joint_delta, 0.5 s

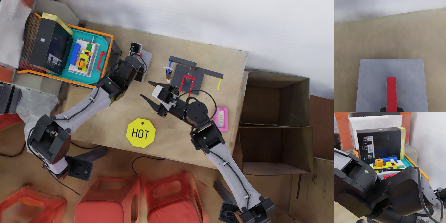R joints 47 122 105 11 -28 -4, 381 117 302, 26 96 -10, 97 -26 0, 44. L joints -24 120 83 -12 -14 -16, 514 222 78, 69 -3 -72, -6 -100 -1, 8. Camera 290 26 1010, 6 2 -100, 28 -96 0

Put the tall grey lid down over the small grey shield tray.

R500500500500500500499 L489380600387514513492
